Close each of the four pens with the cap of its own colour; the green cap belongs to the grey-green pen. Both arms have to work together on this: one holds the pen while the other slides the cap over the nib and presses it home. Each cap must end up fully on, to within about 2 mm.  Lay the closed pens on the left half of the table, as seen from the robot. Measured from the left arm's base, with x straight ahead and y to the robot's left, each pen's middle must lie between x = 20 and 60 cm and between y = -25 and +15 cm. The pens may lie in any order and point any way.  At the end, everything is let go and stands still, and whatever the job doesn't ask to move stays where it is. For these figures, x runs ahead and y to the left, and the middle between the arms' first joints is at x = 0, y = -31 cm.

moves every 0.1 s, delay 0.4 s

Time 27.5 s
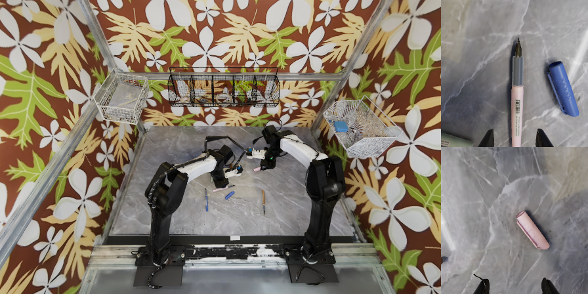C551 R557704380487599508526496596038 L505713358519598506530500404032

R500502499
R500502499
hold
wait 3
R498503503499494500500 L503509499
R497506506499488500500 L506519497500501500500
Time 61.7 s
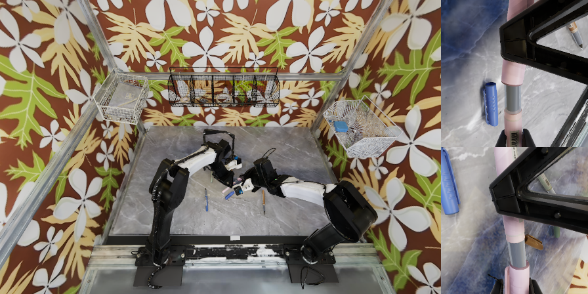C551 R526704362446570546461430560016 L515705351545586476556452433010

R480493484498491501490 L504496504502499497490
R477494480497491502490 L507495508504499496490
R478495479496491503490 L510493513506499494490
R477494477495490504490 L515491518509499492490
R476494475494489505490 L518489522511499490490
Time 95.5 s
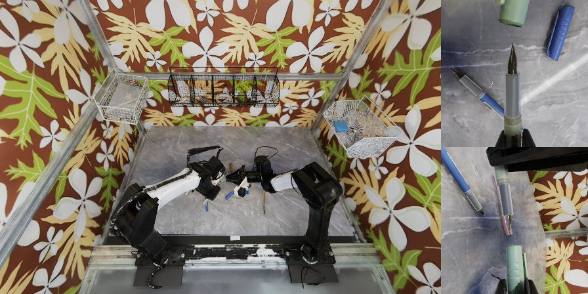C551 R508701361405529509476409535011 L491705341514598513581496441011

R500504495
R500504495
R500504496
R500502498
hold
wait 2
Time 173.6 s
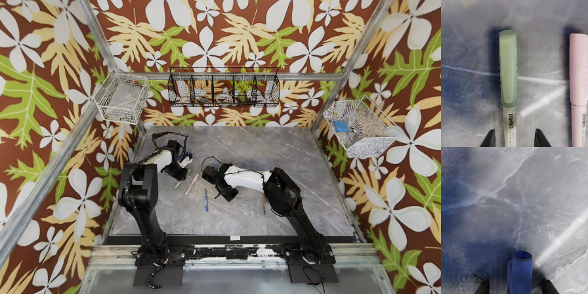C551 R511724347517597514566500425016 L450717370510599512584498446029

R505489497 L505482497500495501500
R507476498498503499490 L516481489500489501500
R507464501499505500490 L527481482501484502500
R507462502500506501490 L527487479501483502500
R518466508500509502490 L524497474499480503500
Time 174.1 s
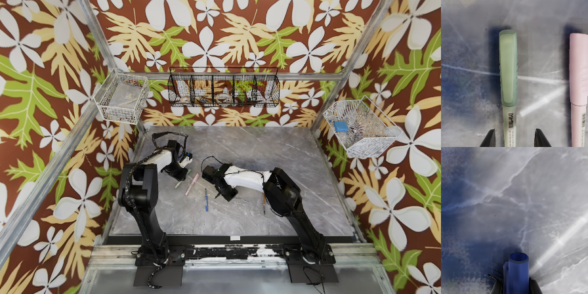C551 R512723347518597514566499425016 L450717370510599511585497448029

R530469516500512502490 L519505473498478503500
R538470524500515503490 L519507473499477504500
R531476519501512503490 L512504482501482503500
R530482516501512503490 L512501484503482503500
R531486516500512503490 L513500484504481503500
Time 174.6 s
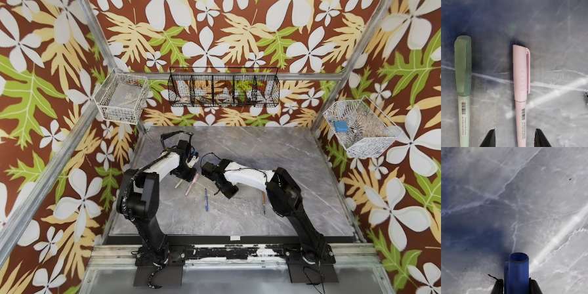C551 R515716348520597511562496422016 L463711363509599514592497462029

R536489518500513503490 L516501478503480504500
R531490516500511502490 L513502482503484503500
R532490517501511502490 L511502483503482503500
R531490518501511503490 L510502481503480503500
R534490519501512503490 L513502479504480504500
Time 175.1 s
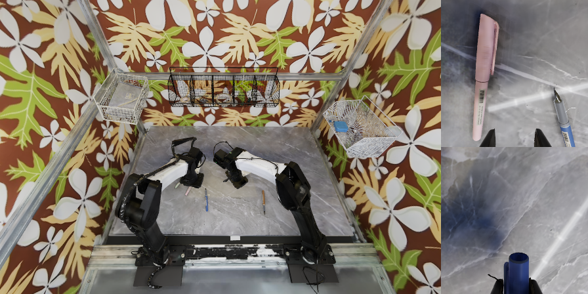C551 R527712358521598508549496413016 L472712354505599514598498479029

R530489516501510503490 L511501481503483503500
R528489515502509502490 L503502487503485503500
R521489511502507502490 L496502491502487504500
R518489509502506502490 L494503492502490504500
R516489508502505502490 L494503492502493504500
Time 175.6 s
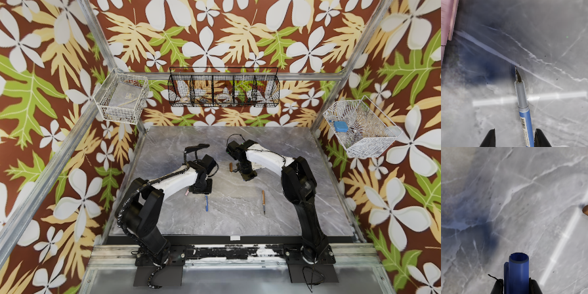C551 R540712367521598504535496406016 L482711346503599516600498496029

R516489508502505502490 L494503493502494504500
R514489508502505502490 L493502494502495505500
R511489507502504502490 L493502495502496505500
R509489506502503502490 L493502495502496505500
R509489506502503502490 L492502495502497505500
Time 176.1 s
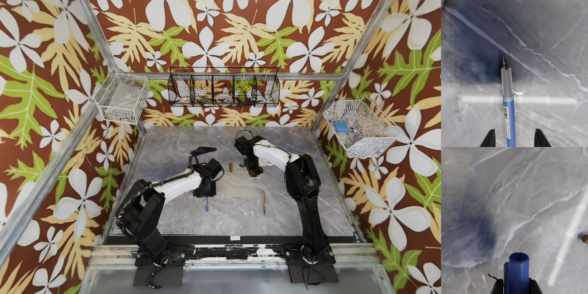C551 R546712370522598502527496404016 L484711344502599517600497507029

R510490506502503502490 L492502495502497504500
R508491505502503502490 L492502496501497504500
R505491504502502502490 L491502496501498505500
R502491503 L491503497501499505500
R501491502 L491503497501499505500
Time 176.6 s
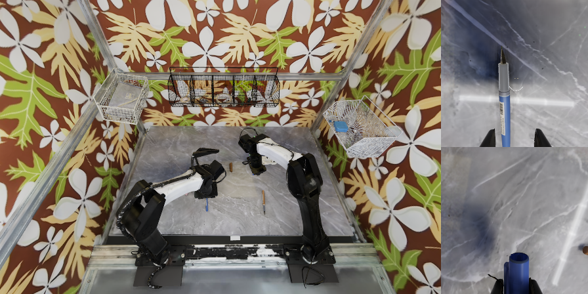C551 R550711372522598501524496403016 L485711343501598518599498510029

R502491502 L491502498501499505500
R502491502 L491502498501499505500
R502491502 L492503498501500504500
R501491502 L494503498
R500492501 L496502498
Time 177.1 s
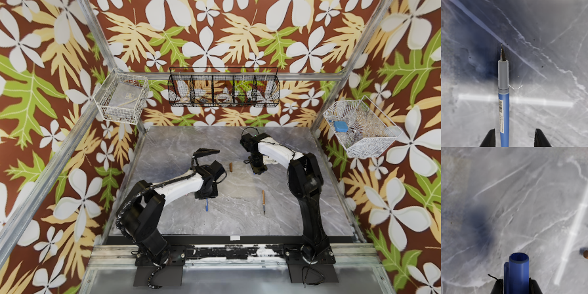C551 R551711373522598501523496403016 L485711343500598518599498511029

R499495501 L499499500
R500498500
hold
hold
hold
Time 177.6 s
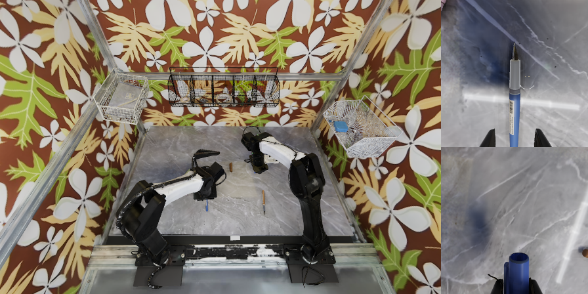C551 R551709373520598502522498402016 L483712342496598518599502512029

hold
R500501500496477499490 L500511499
R500501500491454498490 L500521499
R500501500488435497490 L500527499
R500501500486426497490 L503527502
R500501500486421497490 L504522504
R500501500486419497490 L505518505
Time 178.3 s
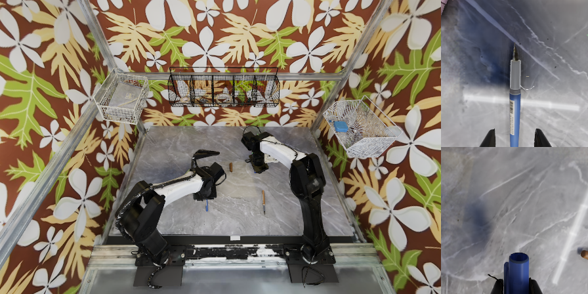C551 R551709373520598503537495407016 L482714341496598518599502512029

R500501500485418497490 L504514505
R501502499485417496490 L503513504
R501503498485417496490 L501513500499501501500
R501503498485417496490 L499513498
R501504499485417496490 L498512496497501502500
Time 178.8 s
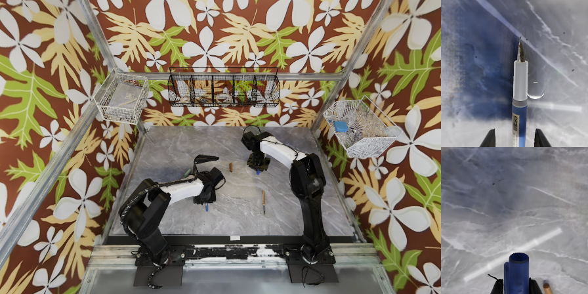C551 R552708374519598504595482475016 L482720341497598519599501511029

R500504499485417496490 L498512496497501502500
R500505499485417496490 L499511497497501502500
R500505499485417497490 L499510497497501501500
R496504498490436501490 L500509498497501501470
R492504497494455505490 L500509498497501501470
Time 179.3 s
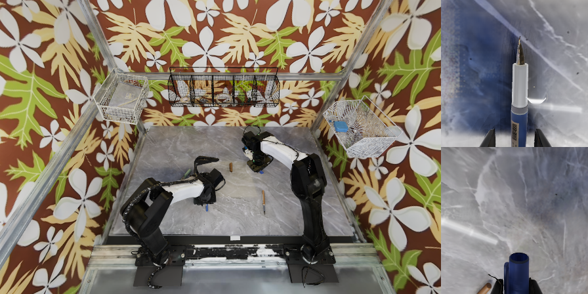C551 R552708375518598504571484569016 L482722341496598519599502511029

R484503496498468511490 L500507499498501501490
R478503496501473515490 L501506500498501500490
R473503496502475518490 L503495503500501500490
R470503497504476520490 L504485505501501499490
R468503498505476521490 L504479505500505499490
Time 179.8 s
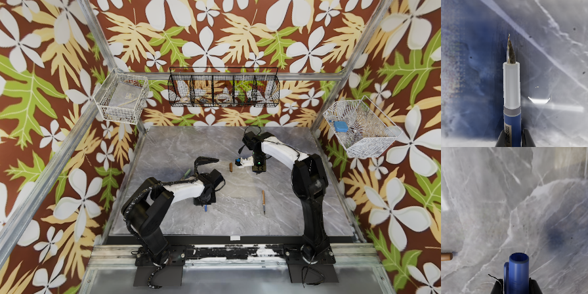C551 R550708374514599504506495600016 L482723340496598518599502511011

R468503498506477521490 L505473506500510497490
R467502499508477521490 L506471504499517496490
R466502500509477521490 L507471501498523495490
R466501500511477521490 L509473499497526495490
R465500501512478522490 L512474497497528494490
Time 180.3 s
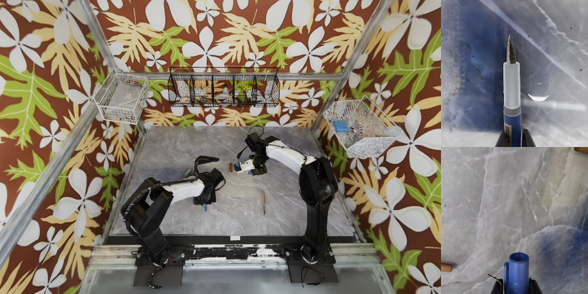C551 R542707372491599508479490597016 L482720341496598518600503507011

R464498500513478522490 L516476495497530494490
R463497501514478522490 L518478494498530493490
R463495501516478522490 L520479495499530492490
R463495500517479522490 L522479495499530492490
R463493500518479522490 L521481504500526492490
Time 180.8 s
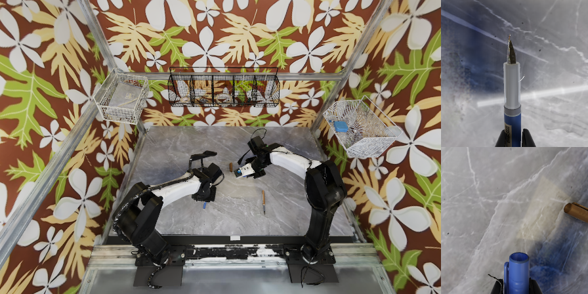C551 R534708369467594512459474588016 L485712340505599515597499478011

R462492501519480522490 L518483513501522492490
R462490501521480522490 L514488512501515493490
R461489499522481522490 L509493508500509495490
R461488498523481522490 L506497504499505497490
R461485499524482523490 L506497504499503497490
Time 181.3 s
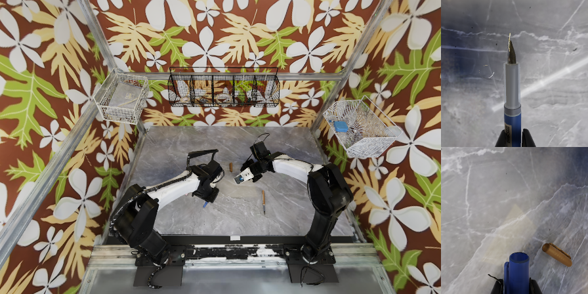C551 R525709368446582517449452571016 L490707339514598512585494448011

R469485501519486518490 L506497505499502497490
R471486500518488517490 L506496505499501496490
R473489499517489516490 L506496504499500497490
R475495495515489514490 L504497503
R480498495511491511490 L503499501
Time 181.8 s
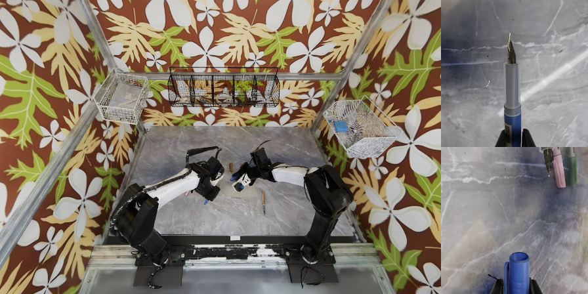C551 R516708366427566521449429548016 L491706340516598511581493441011

R482500495509493509490
R483502494506494508490
R483505492505494507490
R483506492504495506490
R486506492504495506490
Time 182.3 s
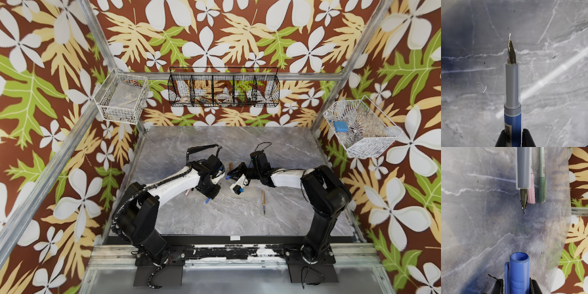C551 R510704367419553524455416532016 L492705341519598510580490441011

R489506493502496505490
R492506494501497504490
R493507495500497503490
R493508494500497503490
R493508494499497503490
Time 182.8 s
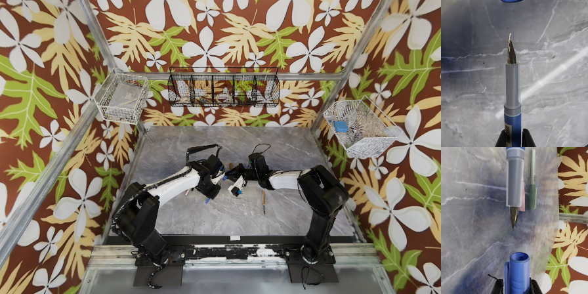C551 R507703366416548525458413525016 L492705341519598510580490441011

R493508494499497503490
R495507495499498502490
R497502497
R498498500
R498497501
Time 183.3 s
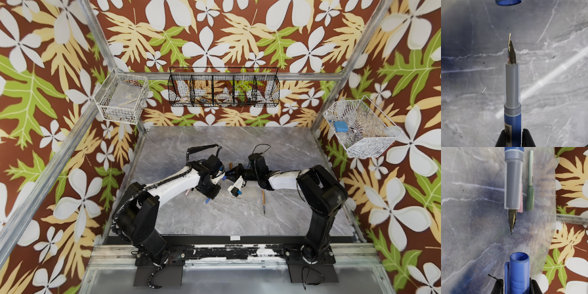C551 R506704365415547523458412525016 L492705341519598510580490441011

hold
hold
hold
hold
R501502499
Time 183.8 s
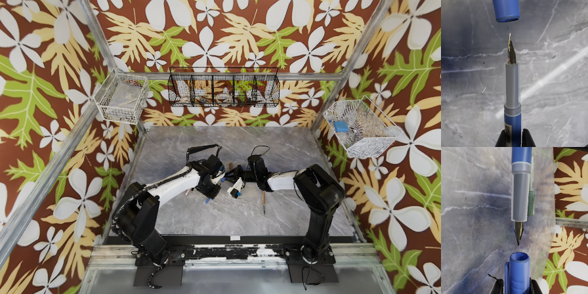C551 R505704364414545523460412524016 L492705341519598510580490441011

R501502499500499500490
R501502498
R502502498
R502502498501499499490
R502502498
R502501499
R502501499
R502501499
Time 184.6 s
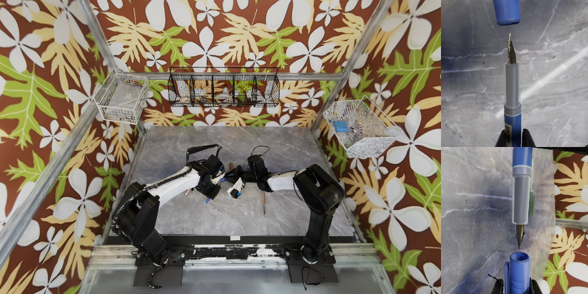C551 R505705364414545522460412524016 L492705341519598510580490441011

R502501499
hold
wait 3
R497498498500499500490
R494497495500498500490
R492497494
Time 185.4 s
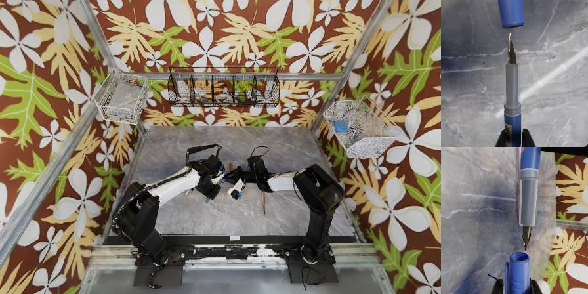C551 R505706363414546522459412523016 L492705341519598510580490441011

R491497492500497500490
R493497494
R495497497 L501500499500501500490
R496496498 L503500497500502500490
R495496497500499500490 L505500496
R495495497 L505500495500503500490
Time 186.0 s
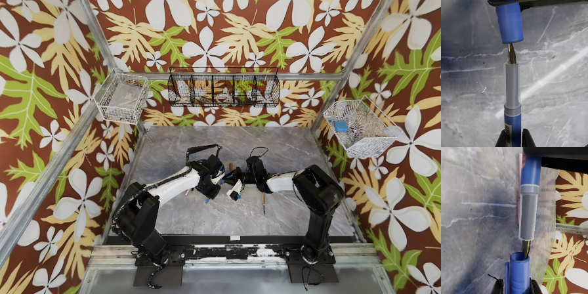C551 R503706361413546519458412522016 L492705341519598510580490441011

R496495497 L506500495500503500490
R496495498500499500490 L504500496
R495494498 L505500496
R494494497501498501490 L505499497
R493495496 L504499498
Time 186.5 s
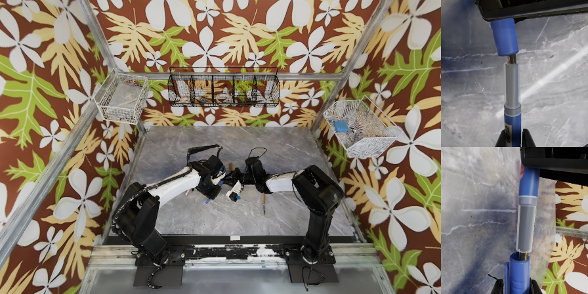C551 R502706360413546518458412522016 L493705340519598510580491440011

R493495496 L503499500
R493496496 L502499502501501498490
R494496497 L500499504501500498490
R495497499 L499499505501499498490
R496497500 L499499506
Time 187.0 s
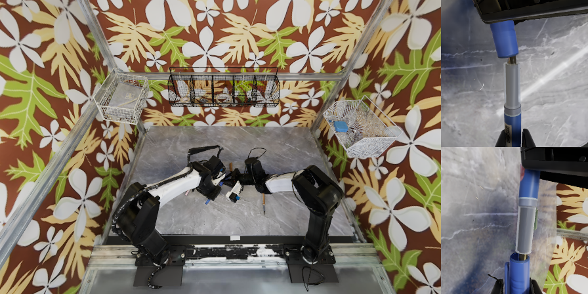C551 R502706359413546517457412521016 L492705340517598509580491441011

R497498500 L497499507501498498490
R497499500 L496499508501498498490
R498501500 L496499508501498498490
R498501500 L496499508502498498490
R498502500 L494499509502497499490
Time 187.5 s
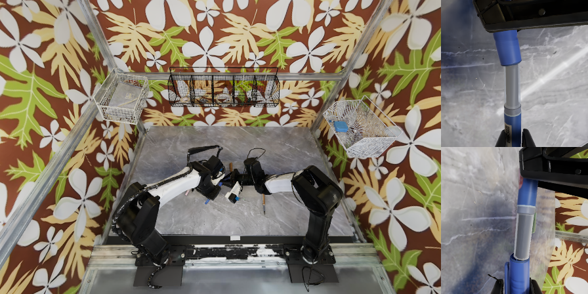C551 R501706358413546517458412520016 L492705340517598509581491442011

R498502498 L496499507502498500490
R497502498499499500490 L498499506503500500490
R497502497 L500499504
R497502497 L501499503503501501490
R497502497 L501499503503501501490
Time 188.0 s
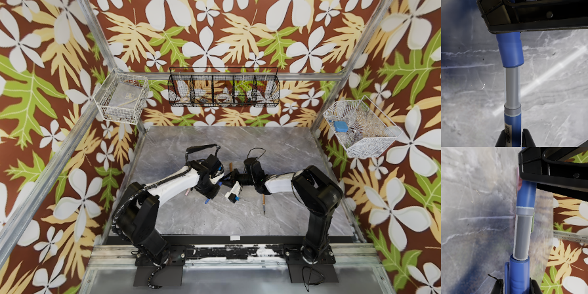C551 R501705358412545517458411520016 L492705340520598507581488442011

R497502497 L500499504
R497502497 L500499504
R498502498 L500499504
R498502498 L500499504
R499502499 L500499504
L500499504
L500499503
L501499503
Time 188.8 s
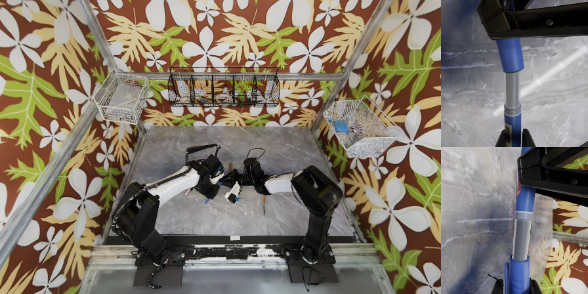C551 R500705358412545517458411519016 L491705341519598508581489442011

L501499502
L501499502
L501499502
L501499502
L501499502
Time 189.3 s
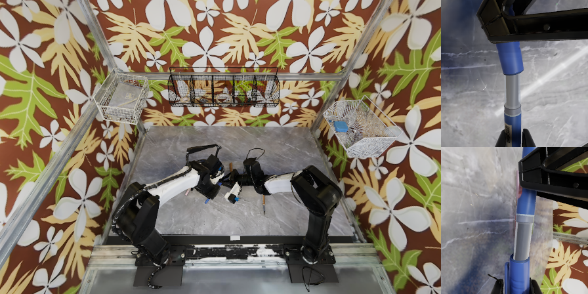C551 R500705358412545516458411520016 L492705341519598509581490442011

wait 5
R502500498500506499490 L501500499
R503499498500513499490 L502500499
R504498496501518499490 L502499498
R505496496502520499490 L504498499500501498490
R503495496502516499490 L505497501
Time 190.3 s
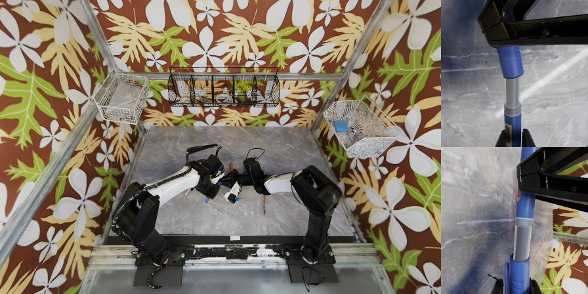C551 R500705358412545516458411520016 L492705341519598510581491442011

R502495497502511500490 L505496503
R500495497502507500490 L506496504502501498490
R500495495502505501490 L506495504502501497490
R496496488502501501490 L510493509504501495490
R493496482501499501490 L515491514506501493490
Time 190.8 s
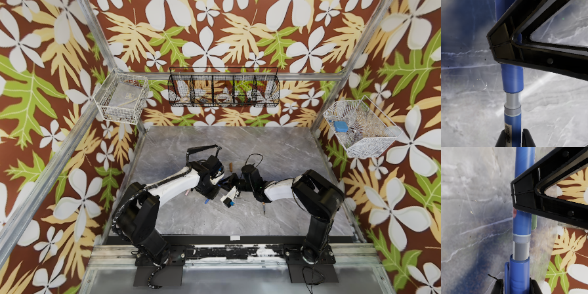C551 R498706354416547528460412527016 L491706341518598509581491442011

R491497477500496501490 L520487521509501491490
R488497471498492502490 L525484528513501488490
R488498468497490502490 L530481534515501486490
R486498464496487503490 L535478540518501484490
R486498464496487503490 L535478540518501484490
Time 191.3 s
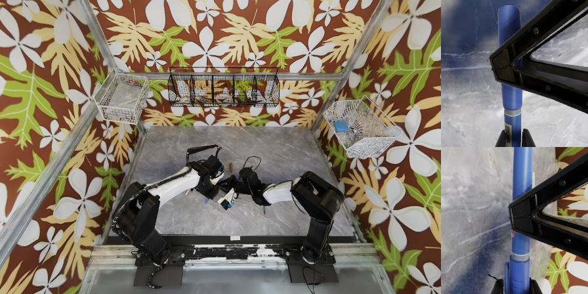C551 R496706352417546531461412527016 L491706341517598510581492442011

R486498464496487503490 L535478539518501484490
R486498464496487503490 L535478539518501484490
R486498464496487503490 L535478539517501484490
R490497472498490502490 L529482531514501487490
R493497478499493502490 L524485524511501489490
R496497482500495501490 L520487519508501490490
R497497484500495501490 L518489516507501491490
R498497487500497501490 L516490513506501493490
R499496490501498501490 L513492510504501494490
R500496492501499501490 L512493508503501494490
R501496494501500500490 L510494505502501495490
R503496495 L509495503501501496490
R504496498502502500490 L507496501500501497490
R505496499502502500490 L505497499
R505496499502502500490 L505497498499501498490
R504496499502502500490 L505497498
R504495499502502500490 L505497498
R504495499502502500490 L505497498
R504496500 L505497499
R502496501 L504497500
R501496502 L502497500
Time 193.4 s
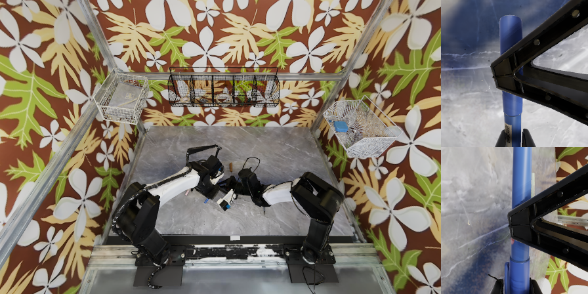C551 R496706352417547532461412527016 L491706341517598510581492442011

R500496502 L502497501
R500496502 L501497501
R500497501 L501498501
R499498501
hold
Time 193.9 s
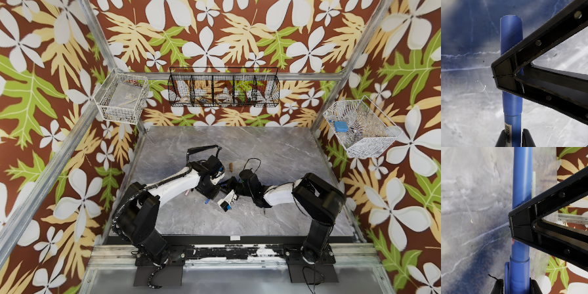C551 R498706352418547533461412527016 L492706341519598509580490441011

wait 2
R499499501501500501515
R499499501501500500515
R499500500500500500513
R500499501 L497503496
R500499502 L495505494
